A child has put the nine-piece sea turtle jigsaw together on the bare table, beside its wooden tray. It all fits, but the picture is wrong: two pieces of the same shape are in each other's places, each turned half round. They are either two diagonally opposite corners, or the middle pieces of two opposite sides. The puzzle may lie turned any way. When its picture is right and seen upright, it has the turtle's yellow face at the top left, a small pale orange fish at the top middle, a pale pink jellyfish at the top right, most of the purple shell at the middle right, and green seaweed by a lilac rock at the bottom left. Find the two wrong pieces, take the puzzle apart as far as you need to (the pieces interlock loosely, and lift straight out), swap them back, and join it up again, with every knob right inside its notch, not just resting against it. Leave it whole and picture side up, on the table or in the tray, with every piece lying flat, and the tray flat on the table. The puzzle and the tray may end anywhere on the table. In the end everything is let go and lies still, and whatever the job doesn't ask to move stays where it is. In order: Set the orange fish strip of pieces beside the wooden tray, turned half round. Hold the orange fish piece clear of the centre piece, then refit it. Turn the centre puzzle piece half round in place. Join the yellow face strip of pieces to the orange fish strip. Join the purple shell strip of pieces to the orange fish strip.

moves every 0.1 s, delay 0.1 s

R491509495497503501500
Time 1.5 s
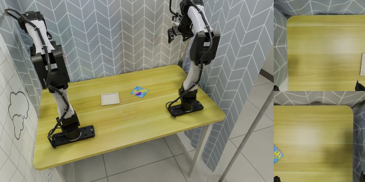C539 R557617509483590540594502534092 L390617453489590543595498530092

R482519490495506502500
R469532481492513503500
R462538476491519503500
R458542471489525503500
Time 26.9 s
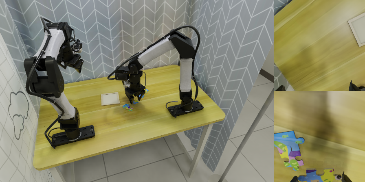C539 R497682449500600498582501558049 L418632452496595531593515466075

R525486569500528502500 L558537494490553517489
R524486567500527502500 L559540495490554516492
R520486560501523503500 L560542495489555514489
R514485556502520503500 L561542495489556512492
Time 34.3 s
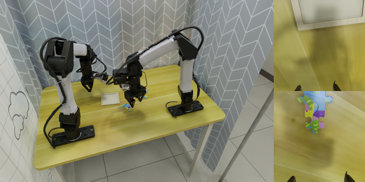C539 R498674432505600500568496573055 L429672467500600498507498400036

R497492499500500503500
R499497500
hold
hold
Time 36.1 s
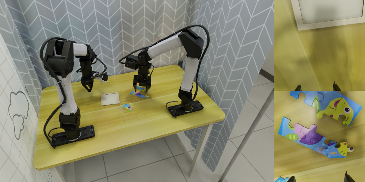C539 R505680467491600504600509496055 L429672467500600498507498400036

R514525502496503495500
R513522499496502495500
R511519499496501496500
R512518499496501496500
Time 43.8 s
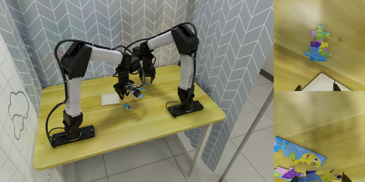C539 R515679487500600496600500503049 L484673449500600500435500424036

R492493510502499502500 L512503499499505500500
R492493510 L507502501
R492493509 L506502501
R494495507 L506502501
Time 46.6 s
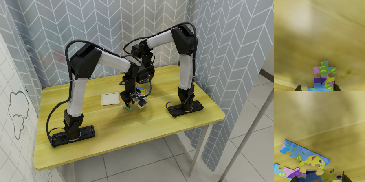C539 R513677490499600498600501504049 L491684444500600498428499430036

L495505497
L497502499
hold
hold
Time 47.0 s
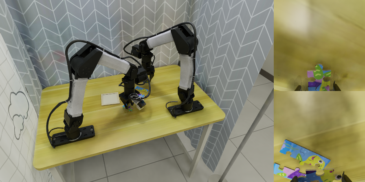C539 R513677490499600498600501504049 L490686443499600497430497429036

hold
L500502499
L500505499
L499504499
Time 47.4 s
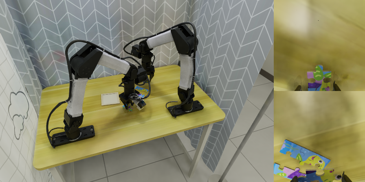C539 R513677490499600498600501504049 L490686443499600497430498429036

L499502499
hold
hold
hold
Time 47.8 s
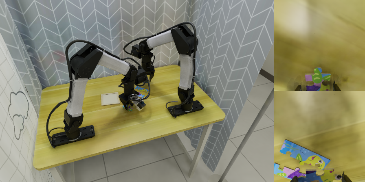C539 R513677490499600498600501504049 L490687443499600497430497429036

L500500499
L501500499
L500503498500500501500
L499505498499500502500
L499506498
L499505498
L500503499
L500502499
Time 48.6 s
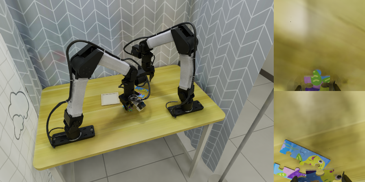C539 R513677490499600498600501504049 L489688443498600497430497428036

L500502499
L500502499
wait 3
L500501500
L499502500
L498502499501500500495
L498501499500500500495
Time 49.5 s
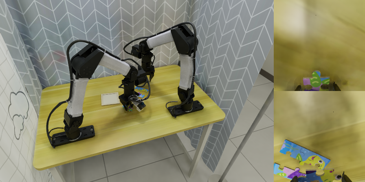C539 R513677490499600498600501504049 L489688442498600497430496428035

L497502499500500500495
L497502499500500501495
L497502499500500501495
L496501499500500501495
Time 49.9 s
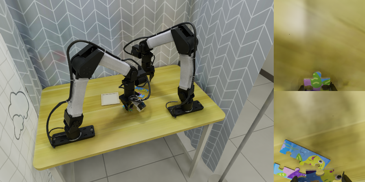C539 R513677490499600498600501504049 L490688442498600497430497428029

L496501498500500501495
L496501498500500501495
L497500499500500501509
L498499499
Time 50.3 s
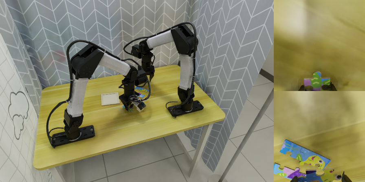C539 R513677490499600498600501504049 L490688442499600497430497428028

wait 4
L501495502501500499500
L503491503502500497500
L504487503503500496500
L505483504503500496500
L507478506504500495500
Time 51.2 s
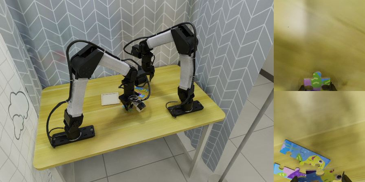C539 R513677490499600498600501504049 L489688442498600497430497428028

L510474507505500494500
L511467509505489493500
L510463509504478494500
L512467512504462493500
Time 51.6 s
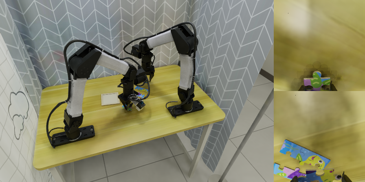C539 R513677490499600498600501504049 L488685441498600497433496425028

L513473514505449492500
L511479513504438493500
L510481512503432493500
L510481513503428493500
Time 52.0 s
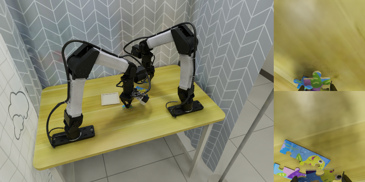C539 R513677490499600498600501504049 L488682442499600498474498403028

L510481513503427493500
L509481514503425493500
L509481515503425493500
L508481515503424493500
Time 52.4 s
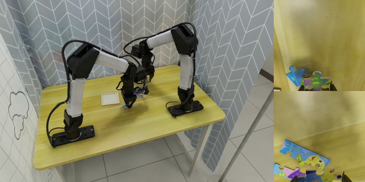C539 R513677490499600498600501504049 L487682441499600499534500406028

L508481516503424492500
L508481517503424492500
L508481517503424492500
L508481517503424492500
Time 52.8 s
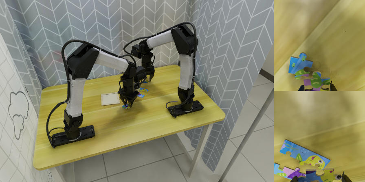C539 R513677490499600498600501504049 L485682441498600499591502459028

L508481517504424492500
L508481517504429492500
L508481517504433492500
L509489512503443492500
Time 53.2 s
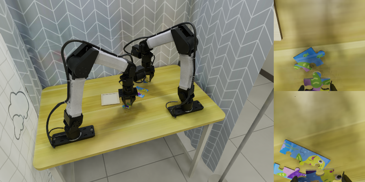C539 R513677490499600498600501504049 L485682440498600500598502520028

L510496508504451493500
L507501502503466495500
L505505497502478497500
L506501499502488497500
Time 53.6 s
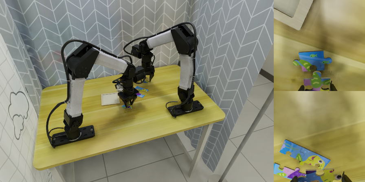C539 R513677490499600498600501504049 L487684440500600501575499566028

L505499501502493497500
L505498503503496497500
L505498502502497498500
L505496503502498498500
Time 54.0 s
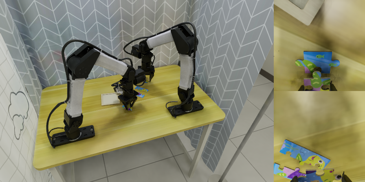C539 R513677490499600498600501504049 L487686438500600501570499571028

L505495505503499498500
L504495505503499498500
L505495505503500498500
L505494506503500498500
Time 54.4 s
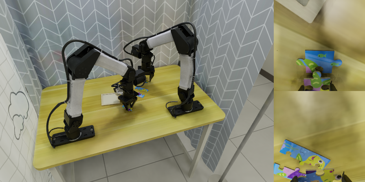C539 R513677490499600498600501504049 L488687437500600501569499572028

L505494506503500498500
L504494506503500498500
L504494506502500498500
L503494505
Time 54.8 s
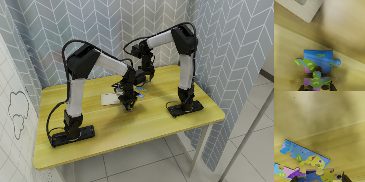C539 R513677490499600498600501504049 L488687438501600502569499572028

L503494505
L503494504
L503494504
L502495503
L501497501
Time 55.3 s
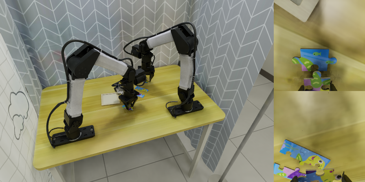C539 R513677490499600498600501504049 L489686438502600503569497572028

hold
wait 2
L498503500500501500500
L496505499500503501500
L494507498500504501500
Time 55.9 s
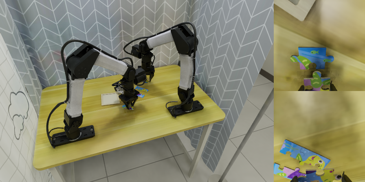C539 R513677490499600498600501504049 L489685439502600503569496572028

L494507498500503501500
L493507497499502502500
L492507496499501502500
L492507496498501502500
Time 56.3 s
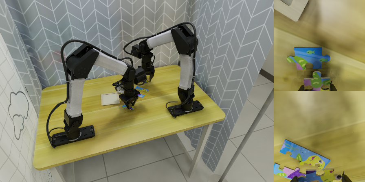C539 R513677490499600498600501504049 L490685439503600504571495570028

L492507496
L492507496
L494506497
L496504499
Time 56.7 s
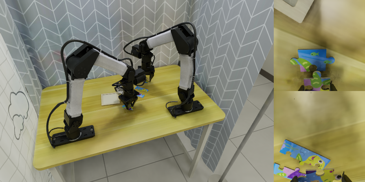C539 R513677490499600498600501504049 L488686438502600503572496569028

L498502500
L499502500
hold
hold
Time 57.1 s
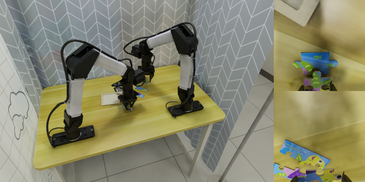C539 R513677490499600498600501504049 L488687438502600503572497569028

L500501498
L501501498
L501504497499500501500
L500506497499500502500
L500509496498500503500
L499510496498500503500
L500508497
L500505498499500501500
L501504498
L501504498
